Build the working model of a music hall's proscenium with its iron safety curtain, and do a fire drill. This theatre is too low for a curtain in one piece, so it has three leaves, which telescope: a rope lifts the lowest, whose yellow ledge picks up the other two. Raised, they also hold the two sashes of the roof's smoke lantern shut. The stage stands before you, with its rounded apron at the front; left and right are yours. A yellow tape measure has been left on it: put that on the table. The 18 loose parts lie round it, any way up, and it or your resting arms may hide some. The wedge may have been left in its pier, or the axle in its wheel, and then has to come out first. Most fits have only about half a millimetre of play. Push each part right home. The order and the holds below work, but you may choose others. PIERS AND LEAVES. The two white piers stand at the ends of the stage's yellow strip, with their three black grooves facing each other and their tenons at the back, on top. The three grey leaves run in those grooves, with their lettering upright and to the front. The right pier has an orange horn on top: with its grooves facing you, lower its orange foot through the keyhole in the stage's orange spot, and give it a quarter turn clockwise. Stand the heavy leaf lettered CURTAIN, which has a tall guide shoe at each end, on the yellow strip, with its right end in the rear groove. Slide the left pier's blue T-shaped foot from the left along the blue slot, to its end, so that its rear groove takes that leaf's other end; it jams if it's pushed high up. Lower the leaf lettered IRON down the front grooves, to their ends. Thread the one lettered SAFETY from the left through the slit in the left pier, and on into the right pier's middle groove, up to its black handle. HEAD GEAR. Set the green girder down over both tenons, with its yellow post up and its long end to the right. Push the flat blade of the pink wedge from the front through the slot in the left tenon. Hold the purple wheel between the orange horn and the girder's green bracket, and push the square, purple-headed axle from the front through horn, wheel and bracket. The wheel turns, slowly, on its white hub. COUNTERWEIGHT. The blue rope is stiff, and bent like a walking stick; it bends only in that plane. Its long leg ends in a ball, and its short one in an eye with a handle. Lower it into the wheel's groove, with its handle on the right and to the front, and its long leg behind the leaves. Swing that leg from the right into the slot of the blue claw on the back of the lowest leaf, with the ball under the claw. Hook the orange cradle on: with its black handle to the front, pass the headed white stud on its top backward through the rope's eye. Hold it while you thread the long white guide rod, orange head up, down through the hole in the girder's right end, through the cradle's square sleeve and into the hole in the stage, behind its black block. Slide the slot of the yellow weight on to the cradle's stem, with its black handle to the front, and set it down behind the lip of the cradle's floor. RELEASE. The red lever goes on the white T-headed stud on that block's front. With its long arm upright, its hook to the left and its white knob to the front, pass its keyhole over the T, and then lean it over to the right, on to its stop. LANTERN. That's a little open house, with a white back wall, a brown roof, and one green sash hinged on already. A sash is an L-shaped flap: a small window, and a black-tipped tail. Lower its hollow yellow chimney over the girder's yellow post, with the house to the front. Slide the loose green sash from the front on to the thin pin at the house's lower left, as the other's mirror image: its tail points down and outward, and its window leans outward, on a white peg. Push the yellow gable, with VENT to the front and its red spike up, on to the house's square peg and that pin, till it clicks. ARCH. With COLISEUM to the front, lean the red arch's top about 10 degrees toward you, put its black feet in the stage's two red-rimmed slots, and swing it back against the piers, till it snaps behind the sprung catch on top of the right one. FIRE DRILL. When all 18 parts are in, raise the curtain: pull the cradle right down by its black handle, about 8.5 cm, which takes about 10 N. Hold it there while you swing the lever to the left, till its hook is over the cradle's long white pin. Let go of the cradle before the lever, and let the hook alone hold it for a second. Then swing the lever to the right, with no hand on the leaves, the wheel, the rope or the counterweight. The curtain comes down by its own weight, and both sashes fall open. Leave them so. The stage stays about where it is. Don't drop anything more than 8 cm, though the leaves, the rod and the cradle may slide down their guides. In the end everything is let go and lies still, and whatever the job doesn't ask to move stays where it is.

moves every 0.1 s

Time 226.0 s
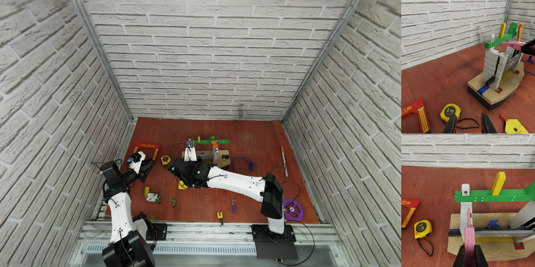C552 R491673355496551586600500505010 L446675347563523574576500435026

R495500511500501501491
R496501512
R496501511
R497501508
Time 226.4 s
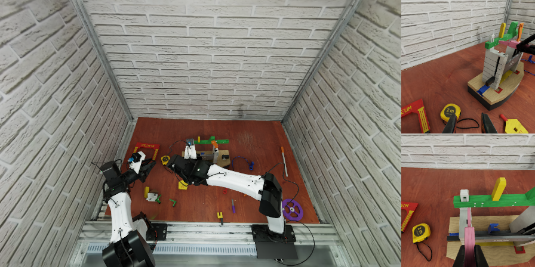C552 R491673357497551586600500504010 L446675347563523574576500435026

R496500505
R495499503
R494500503
R495500503
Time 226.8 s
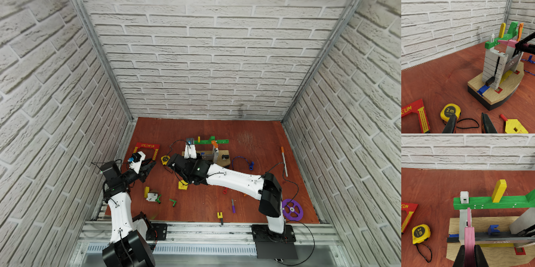C552 R491673358497550586600500504010 L446675347563523574576500435026

R496500502
R498501502
hold
hold
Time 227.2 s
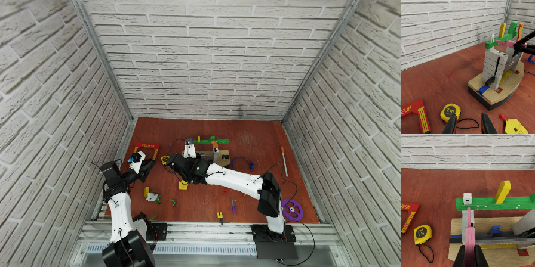C552 R490673359496551586600501504010 L446675347563523574576500435026

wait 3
R499500502
R499500504
R499500505
R499500504
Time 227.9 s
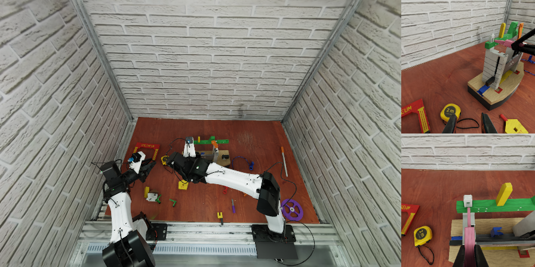C552 R490673360496551586600501504010 L446675347563523574576500435026

R499499503
R499500502
R500500502
hold
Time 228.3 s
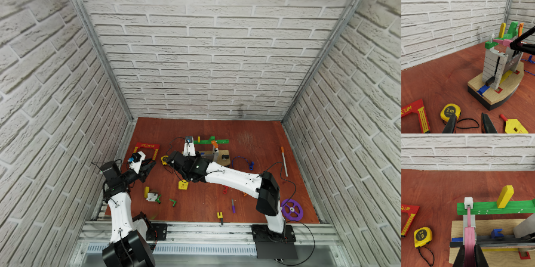C552 R490673361496551586600501504010 L446675347563523574576500435026

R500500502
R500501502
R499500504
R499500506
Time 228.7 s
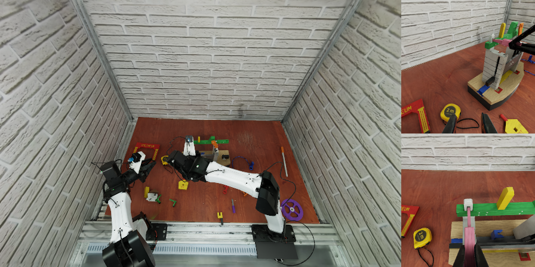C552 R490673362496551586600501504010 L446675347563523574576500435026

R499500505
R500500503
hold
hold
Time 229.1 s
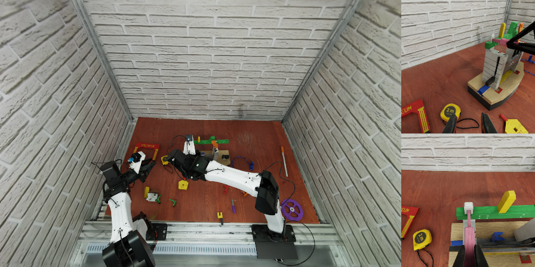C552 R490673363496551586600501504010 L446675347563523574576500435026

hold
R500501503
R500501506
R500501508
R499501509
R499500509
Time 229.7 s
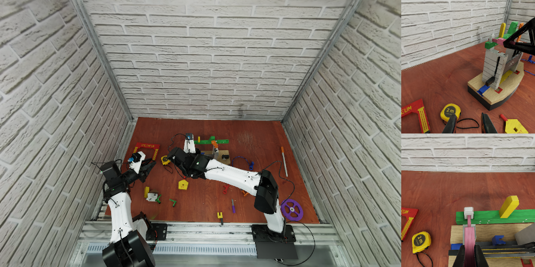C552 R490673365496551586600501504010 L446675347563523574576500435026

R499500509
R499500509
R499500509
R499500509
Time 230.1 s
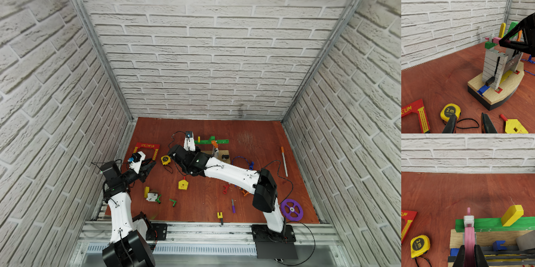C552 R490673368496551586600501504010 L446675347563523574576500435026

R499500509
R499500506
R499500503
R500500502
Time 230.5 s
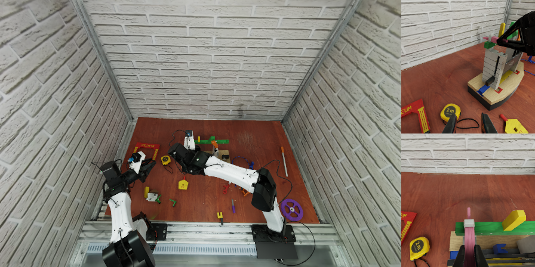C552 R489673369496551586600500504010 L446675347563523574576500435026

R500500502
R500500502
R500500502
R500500502
R500500502
R500500502
R500500502
R500500502
R500500502
hold
R500500501500500501516
R500500500500500500516
R500499500500500500514
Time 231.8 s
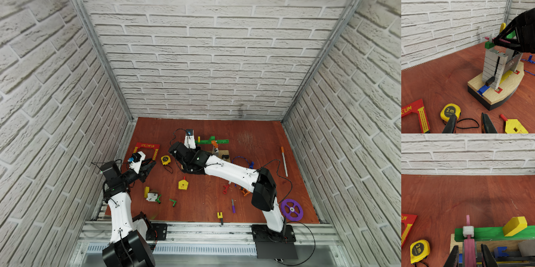C552 R490673371496550586600502503025 L446675347563523574576500435026

R499500495
R498500492
R498500491
R498501491499498498500
R498501491499498497500
R500501493
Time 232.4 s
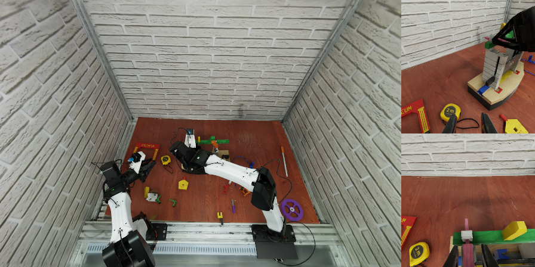C552 R490673372496550586600502503025 L446675347563523574576500435026

R500501493
R500500494
R500500495
R500499497
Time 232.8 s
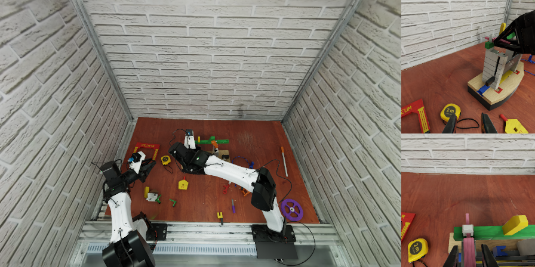C552 R490674370497551586600500504025 L446675347563523574576500435026

R501498499
R501498500
R501498500
R501497500
R501497500
R501498500
R500497500
R501498500
R501498500
R500498500
R500494491
R499490482
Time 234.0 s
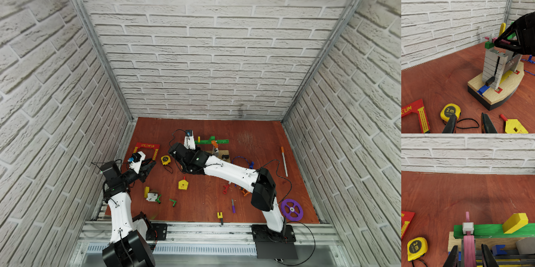C552 R490674370497551586600499504025 L446675347563523574576500435026

R499490483
R502485482
R506481485501502503500
R507479487501502503500
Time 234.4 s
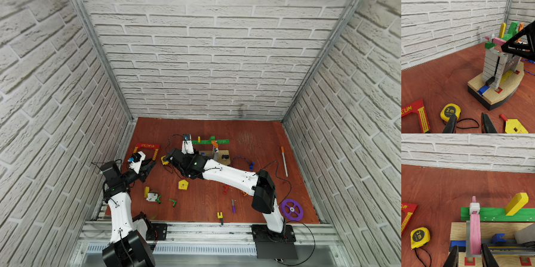C552 R488674363496552585600496506025 L446675347563523574576500435026

R506484489501502504500
R505492492501502503500
R505499494501502502500
R506503495
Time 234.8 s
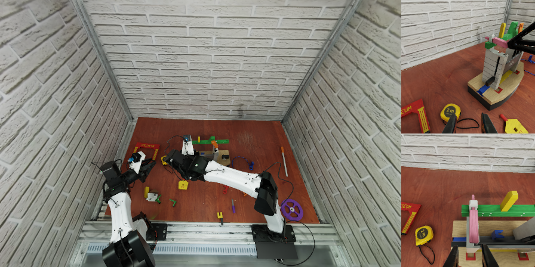C552 R489672360496552585600498506025 L446675347563523574576500435026

R505505495
R504504495501502503500
R503502496501502503500
R503499497501502504475
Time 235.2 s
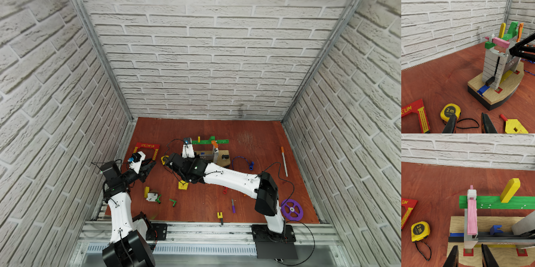C552 R489675359497553585600496506017 L446675347563523574576500435026

R503496499502502504475
R503496500502502503491
R503496500501502503500
R503495500501502503500
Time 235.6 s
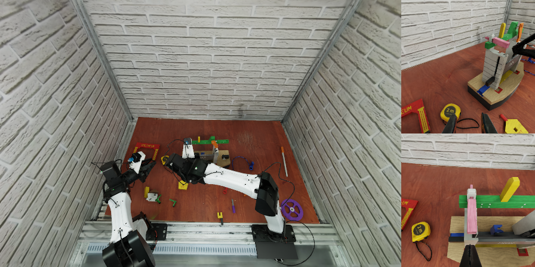C552 R489675359497552585600497506000 L446675347563523574576500435026

R503495500501501503500
R502496500
R502496500
hold
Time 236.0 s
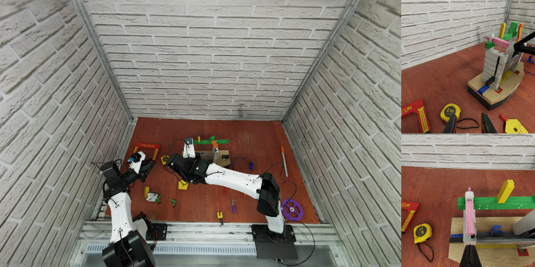C552 R490673359496551586600500505000 L446675347563523574576500435026

hold
R500502500
R500502500
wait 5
R501502505
R502502508500501499500
R502502509
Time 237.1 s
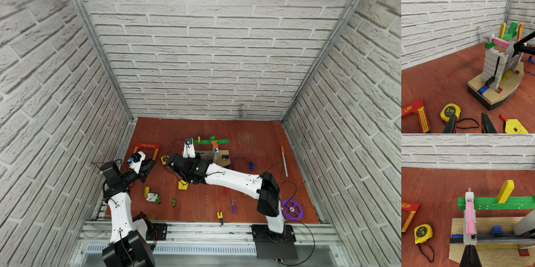C552 R490673359496551586600500505000 L446675347563523574576500435026

R501501509
R500501510
R500501511
R499501511
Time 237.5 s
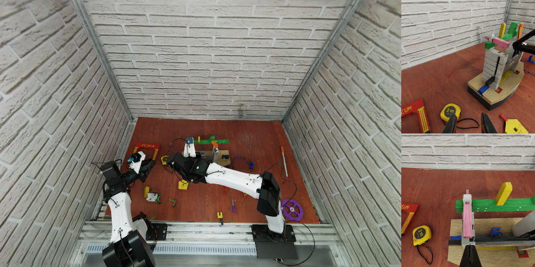C552 R490673360496551586600500504000 L446675347563523574576500435026

R497501510
R496502510
R496502510
R496503511
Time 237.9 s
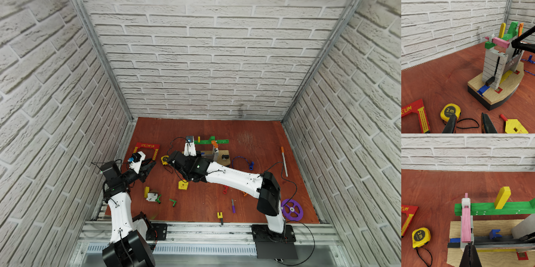C552 R491673361497550586600500504000 L446675347563523574576500435026

R496504511
R495504511
R494505509
R494506508
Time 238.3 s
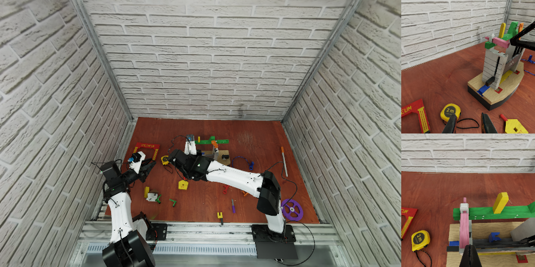C552 R491672362497550587600500503000 L446675347563523574576500435026

R494507507
R494508506
R494508506
R494508506
R495508505
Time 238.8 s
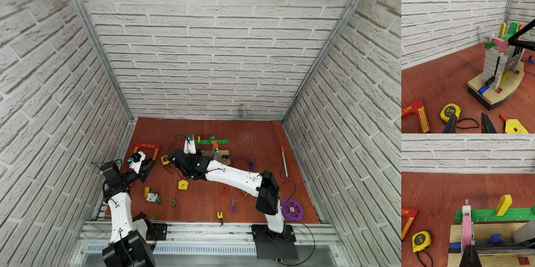C552 R490672363497550587600500504000 L446675347563523574576500435026

R497508503
R498506502
R499506501
R499506501
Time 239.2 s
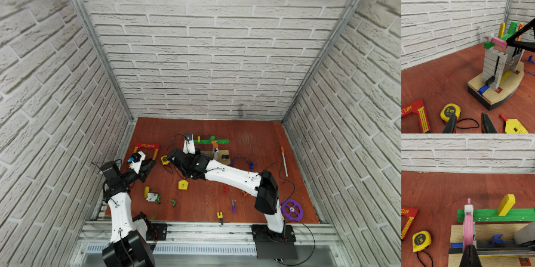C552 R489672364496550586600500504000 L446675347563523574576500435026

R500506501
R500505501
R500505501
R500505501
R500505501
R500505501
R500505501
R500504501
R500504501
R500504501
R501504501
R501504501
R501504501
R501503501
R501503501
R500504495
R498505489499499500500
R498509489
R498513489
R500512492
R502509496
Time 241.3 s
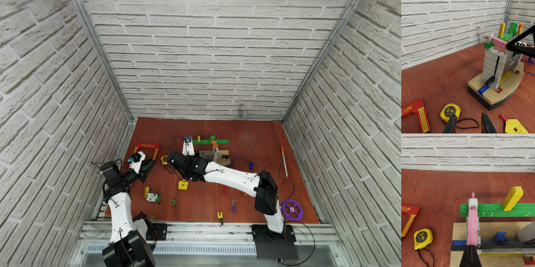C552 R488674362495550587600500505000 L446675347563523574576500435026

R504506499
R504505500
R505496501
R502487499503501501500
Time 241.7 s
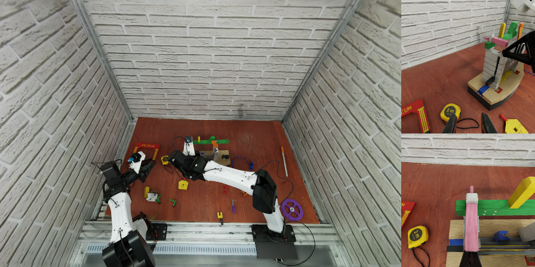C552 R489680364496554584600499506000 L446675347563523574576500435026

R501483498503501501500
R502482499503501501500
R502482500503501501500
R503482500503501501500
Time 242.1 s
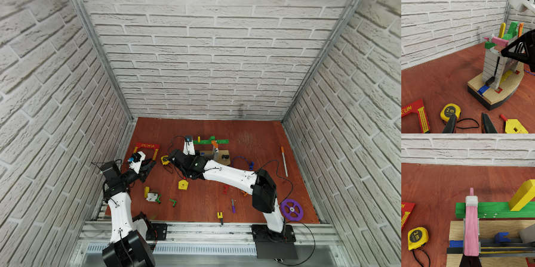C552 R489680365496554584600500505000 L446675347563523574576500435026

R502481499504500501500
R501482497504500500500
R501482497504501501500
R501482497504501501500
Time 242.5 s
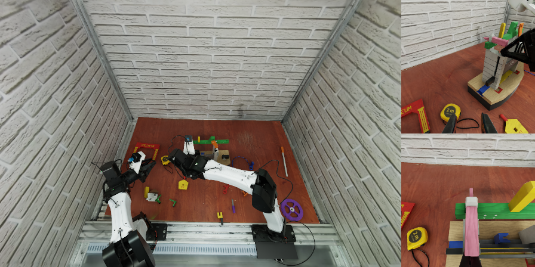C552 R489679365496554584600499506000 L446675347563523574576500435026

R501481497504501501500
R501482497504501501500
R502483498503501501500
R503485499503501501500
R503485499503501502500
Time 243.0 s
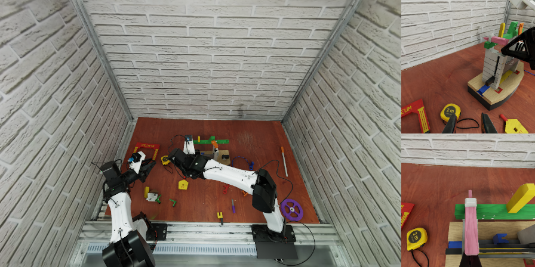C552 R489679365496554584600498505000 L446675347563523574576500435026

R502487499503501502500
R502487499503501502500
R502488500502501502500
R502489500502501502500
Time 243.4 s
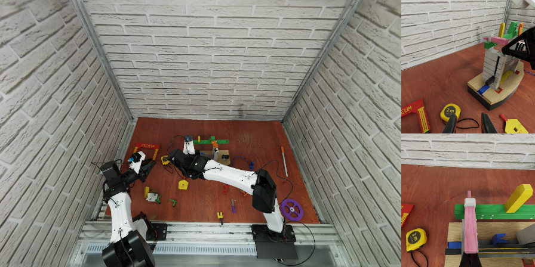C552 R490678365497553585600498505000 L446675347563523574576500435026

R501490500
R501491501
R501492501502501503500
R500493502
